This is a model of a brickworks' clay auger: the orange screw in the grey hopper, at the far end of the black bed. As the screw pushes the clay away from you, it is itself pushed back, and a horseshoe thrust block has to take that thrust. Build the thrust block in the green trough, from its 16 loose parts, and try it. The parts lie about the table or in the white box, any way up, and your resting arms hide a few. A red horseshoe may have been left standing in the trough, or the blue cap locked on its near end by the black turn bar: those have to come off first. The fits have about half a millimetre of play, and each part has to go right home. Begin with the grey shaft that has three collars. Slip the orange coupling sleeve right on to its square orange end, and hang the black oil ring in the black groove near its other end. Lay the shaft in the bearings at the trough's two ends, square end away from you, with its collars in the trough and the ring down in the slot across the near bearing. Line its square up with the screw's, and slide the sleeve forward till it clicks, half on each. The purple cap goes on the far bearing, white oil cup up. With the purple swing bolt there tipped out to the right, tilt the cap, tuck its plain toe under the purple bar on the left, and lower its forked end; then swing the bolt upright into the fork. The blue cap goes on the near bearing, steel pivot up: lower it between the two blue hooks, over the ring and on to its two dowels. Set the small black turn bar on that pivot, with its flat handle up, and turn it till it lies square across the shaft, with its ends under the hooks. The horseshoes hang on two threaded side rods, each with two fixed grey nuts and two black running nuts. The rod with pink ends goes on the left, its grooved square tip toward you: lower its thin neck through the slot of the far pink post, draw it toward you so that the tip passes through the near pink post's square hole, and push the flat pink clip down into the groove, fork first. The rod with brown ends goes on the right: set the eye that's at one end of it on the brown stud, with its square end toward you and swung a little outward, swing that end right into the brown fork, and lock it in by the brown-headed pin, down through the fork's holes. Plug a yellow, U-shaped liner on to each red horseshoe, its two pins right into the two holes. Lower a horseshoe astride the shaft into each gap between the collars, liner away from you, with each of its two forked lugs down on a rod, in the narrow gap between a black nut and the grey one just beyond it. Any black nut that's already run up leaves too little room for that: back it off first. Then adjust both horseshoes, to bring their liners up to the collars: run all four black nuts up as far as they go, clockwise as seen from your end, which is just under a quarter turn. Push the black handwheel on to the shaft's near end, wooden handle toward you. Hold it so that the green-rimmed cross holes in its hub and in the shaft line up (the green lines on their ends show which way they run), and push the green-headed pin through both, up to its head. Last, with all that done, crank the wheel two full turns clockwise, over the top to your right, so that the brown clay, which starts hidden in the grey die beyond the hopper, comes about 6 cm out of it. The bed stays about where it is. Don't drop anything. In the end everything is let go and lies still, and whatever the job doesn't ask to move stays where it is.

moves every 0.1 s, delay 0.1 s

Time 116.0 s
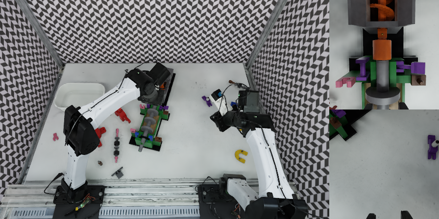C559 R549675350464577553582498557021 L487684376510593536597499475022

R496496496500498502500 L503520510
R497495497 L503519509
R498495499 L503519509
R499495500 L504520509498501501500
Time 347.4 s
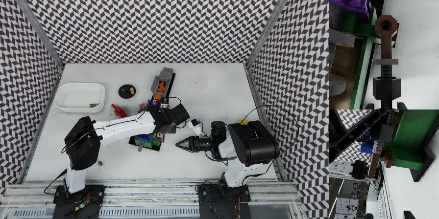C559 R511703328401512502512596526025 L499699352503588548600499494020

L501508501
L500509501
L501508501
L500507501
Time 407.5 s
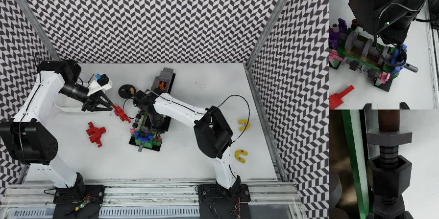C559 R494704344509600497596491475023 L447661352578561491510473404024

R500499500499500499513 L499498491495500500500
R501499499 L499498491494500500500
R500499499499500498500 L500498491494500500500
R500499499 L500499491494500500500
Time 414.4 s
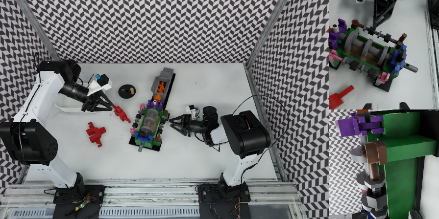C559 R504704356406522525519597489036 L447661352579561491510474404024

R493489500508498504500 L500499492494500500500
R496488500508498504500 L499499492494501500500
R498487500508498503500 L499500491494500500500
R498489499508498503500 L500500491494501500500
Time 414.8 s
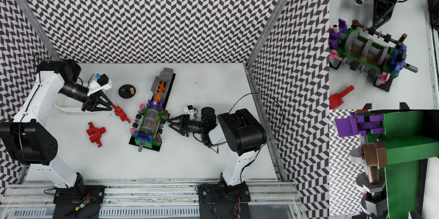C559 R503703356406520526518598490036 L447661352579561491510474404024

R498489499507498502500 L500500491494501500500
R498490499507498502500 L500499491494501500500
R498491498506498502500 L500499491494500500500
R498492498505498502500 L499498490495500500500
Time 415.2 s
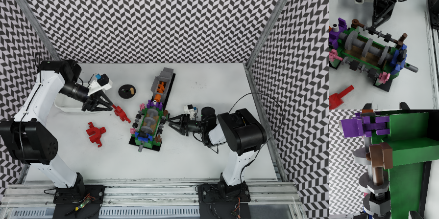C559 R503702357405519526517598493036 L447662353578561491510473404024

R499495497504498501500 L499498490495500500500
R499498496 L500498490495500500500
R500500496 L500498490495500500500
R500500497 L499498490495500500500
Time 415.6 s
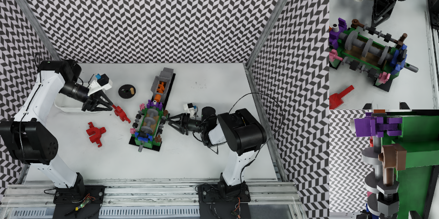C559 R503701357405516526516599497036 L447662353578561491510473404024

R500501497 L499498490495500500500
R500501498 L500498490495500501500
L500498490495500501500
L499498490495500500500
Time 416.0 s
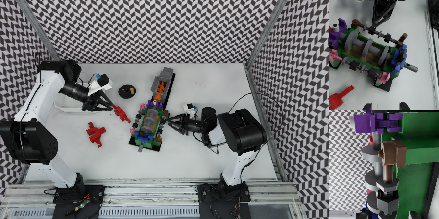C559 R503701356405517525516599497036 L447662353578561491510473404024

L499498490495500500500
L500498490494500500500
L500498490494500501500
L500498490495500500500
L499498490495500500500
L500498490494500500500
L500498490494500501500
L500499491494500501500
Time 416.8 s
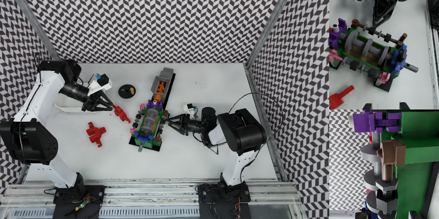C559 R503701356405517525516599496036 L447661353579561491510473404024

L500498491494500500500
R493499503500500500493 L499498491494500500500
R487499506501500501493 L499498491494500500500
R484498509 L500499491494500500500
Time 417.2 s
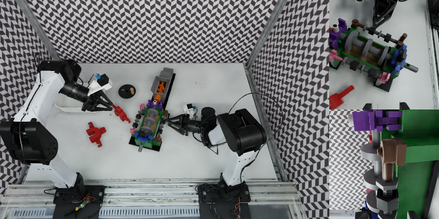C559 R500701355404517523516599497029 L447661353578561491510473404024

R488498513 L500499491494500500500
R491501514501503500500 L500498491494500500500
R492503513501504500500 L500499491494500500500
R491503512501503500500 L500499491494500500500
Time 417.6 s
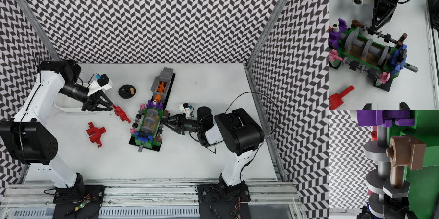C559 R498701356404517523516599497029 L447661353578561491510473404024

R489504510500502501500 L500499491494500500500
R490503509 L500498491494500500500
R493505508500503501500 L500499491494500500500
R496503508 L499499491494500500500
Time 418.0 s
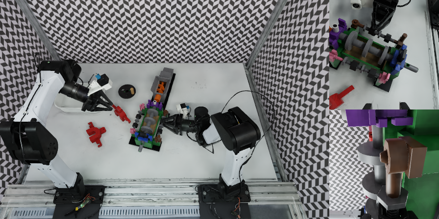C559 R495702356404517522516599497029 L447661353578561491510473404024

R498502509 L500499491494500501500
R499502509 L500499491494500500500
R500502509 L500498491494500500500
R500502509 L499498491495500500500
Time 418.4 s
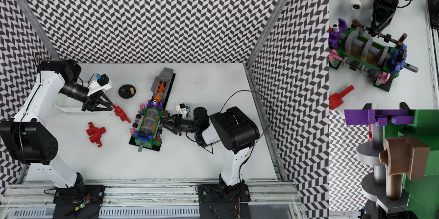C559 R494701356404516522516599497029 L447661353578561491510473404024

R500502508 L500498491495500500500
R500502507 L500498491494500500500
R500500505 L500498491494500500500
R500500503 L500498491495500500500
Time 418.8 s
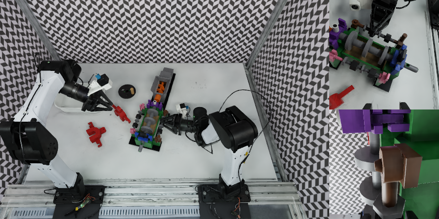C559 R494702357404516524516599497029 L447661353578561491510473404024

L500498491495500500500
L500499491495500500500
L500499491495500500500
L500499491494500500500
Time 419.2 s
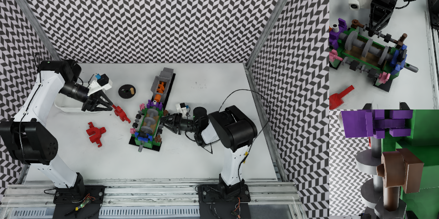C559 R494702358404516525516599497029 L447661353579561491510473404024

L500499491495501500500
L500498491495500500500
L499499491494500500500
L499499491494500500500
L500499491494500501500
L499499491494500501500
L500499491494500500500
L499499491494500500500
L500499491494500500500
L500498491494500500500
L499498491494500500500
L499499491494500500500
R500500500499499499470 L500499491494500501500
R500500500499499499470 L500498491494500500500
R500500500500500499479 L500498491494500500500
R500500500500500500479 L500499490495501500500
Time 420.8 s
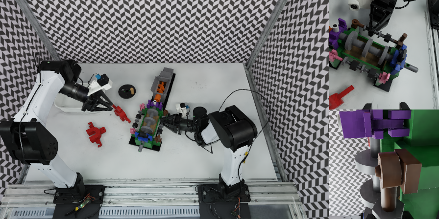C559 R494702358404516525516599496022 L447661353579561491510473404024

R500500500500500500479 L500498490495501500500
L500498491494500500500
L500498491494500500500
L500499491494500500500
L500499490494500500500
L500498490494500500500
L500498491494500500500
L500498490494500501500
L500499490494500501500
L499499491494500500500
L499499491494500500500
L499499490494500500500
L500499490494500501500
L500499490494500500500
L500499490494500500500
L499499491494500500500
L500499490494500500500
L500499490494500500500
L500499490494500500500
L499499490494500501500
L500499490494500500500
L500499490494500500500
L500499490494500500500
L500499490494500500500
L500499490494500500500
L500499491494501500500
R500497500500500495490 L500499491494501500500
R501494500500500490490 L500499491494500500500
R501495500498500484490 L499499491494500500500
R501497501496501482490 L499499491494500501500
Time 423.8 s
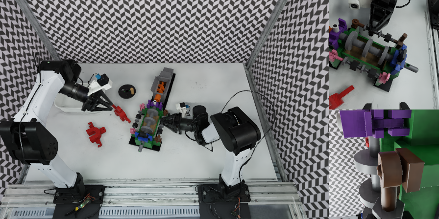C559 R494702358407526525526596497022 L447661353579561491510473404024

R501499500494501481490 L500499490494500500500
R502500500493501480490 L499499490494500500500
R502499500492501479490 L500499490494500500500
R502499499492501478490 L500498491494500501500
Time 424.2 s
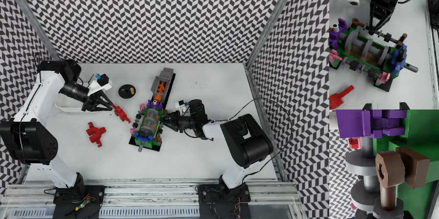C559 R494703358414546522546589491022 L447662353579561491510473404024

R503499499493501477490 L500498491495500501500
R503498499494501477490 L499498491495500500500
R503502498493501478490 L499498491495500500500
R504504498493500480490 L499498491495500500500
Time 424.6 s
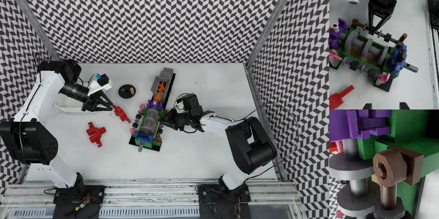C559 R495703357426564519563577485022 L447662353579561491510473404024

R504506498493500482490 L500499491494500500500
R504506497493500481490 L500498491494500500500
R504506497493500479490 L500498491494500500500
R505505497493500477490 L500498491494500500500
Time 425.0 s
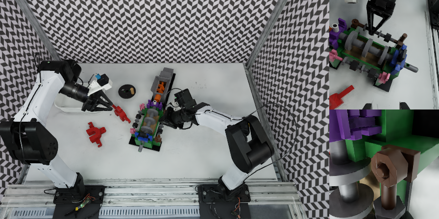C559 R495704357439578515576563481022 L447662353579561491510473404024

R505505497492500476490 L500498491494500500500
R505504497492501476490 L500499491494500500500
R506504496493501476490 L500499491494500500500
R506503496493501476490 L500499491494500501500
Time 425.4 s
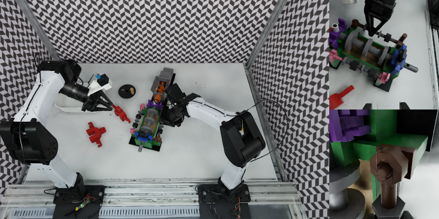C559 R496704357460591510588541478022 L447662353579561491510473404024

R506503496493501476490 L500498491495500500500
R506502496493501476490 L500498491495501500500
R506502496493501476490 L499499491495500500500
R507501496493501476490 L499498491495500500500
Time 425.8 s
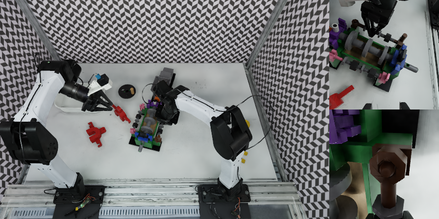C559 R496704356482598504595518476022 L447662353579561491510473404024

R507501496493501477490 L500498491495500500500
R505501498495501481490 L500499491495500500500
R503501501497501484490 L500499491495500500500
R502501501498501490490 L500498491495500500500
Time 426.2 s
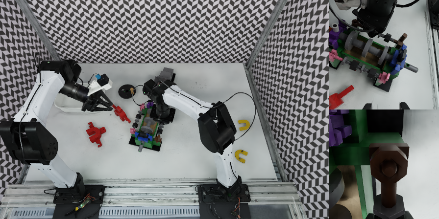C559 R497704356504600498597496475022 L447662353579561491510473404024

R501501501499501494490 L500499491495500500500
L500499491495500500500
L499499491494500500500
L500499491494500500500
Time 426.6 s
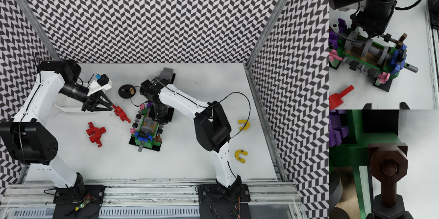C559 R497704356506600498597494475022 L447661352579561491510473404024

L500499491494500500500
L500499491494500500500
L500499491494500500500
L500499491494500500500
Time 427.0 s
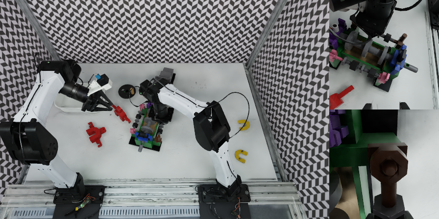C559 R497704356507600498597492475022 L447661352579561491510473404024

L500499491494501500500
L500499491494500500500
L499499491494500501500
L499499491494500500500
L500499491494500500500
L500499491494500501500
L500499491494500501500
L499499491494500500500
L499499491495500500500
L500499491495501500500
L500499491494500500500
L500499491494500500500
L500499491494501500500
L500499491494500500500
L499499491494500500500
L500499491494500500500
R500501501500500500515 L500499491494500500500
R500501501500500500515 L500499491494500500500
R500501500500500500513 L500499491494500500500
R504499496 L500499491494500500500
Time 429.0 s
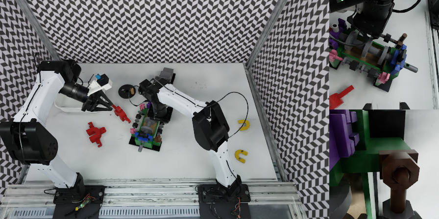C559 R496705358506600499597494475036 L447661352579561491510473404024

R504498496 L500499491495501500500
R504498496 L500499491494500500500
R504498495 L499499491494500500500
R504498495 L500499491494500501500
R503497496 L500499491494500501500
R502497496 L500499491494500500500
R501491496 L499499491494500500500
R500486497 L499499491494500501500
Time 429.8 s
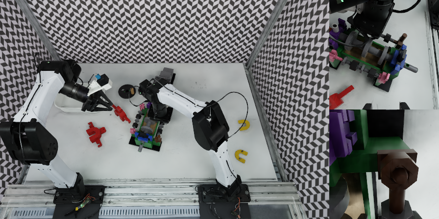C559 R496704357507600499597493475036 L447661352579561491510473404024

R499481498 L500499491494500501500
R500481497 L500499491494500500500
R501487496 L499499491494500500500
R501494495 L499499491494500500500
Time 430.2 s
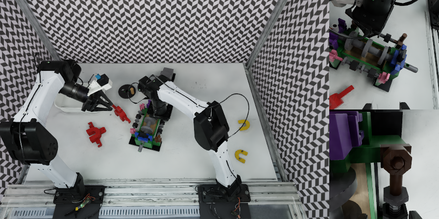C559 R495699358506600500597494475036 L447661352579561491510473404024

R502498495 L500499491494500501500
R501499495 L500499491494500500500
R501499496 L499499491494500500500
R500499496 L499499491495500500500
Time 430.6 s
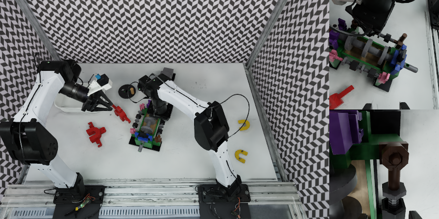C559 R496699357507600499597493475036 L447661352579561491510473404024

R500500497 L500499491494500500500
R499500498 L500499491494500500500
L499499491494500500500
L500499491494500500500
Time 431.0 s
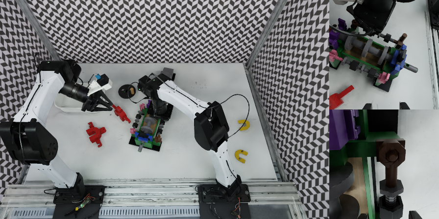C559 R496699357507600498597493475036 L447661352579561491510473404024

L500499491494500500500
L500499491494500500500
L500499491494500500500
L500499491495500500500
L500499491495500501500
L500499491494500500500
L499499491494500500500
L499499491495500500500
L500499491494500500500
L500499491494500501500
L500499491495500500500
L500499491494500500500
L500499491495501500500
L500499491495500500500
L500499491495500501500
R507486500500497501500 L500499491495500500500
R514471499501495502500 L499498491495500500500
R527471493498490501500 L499498492495500500500
R538472487496485500500 L500498491495500500500
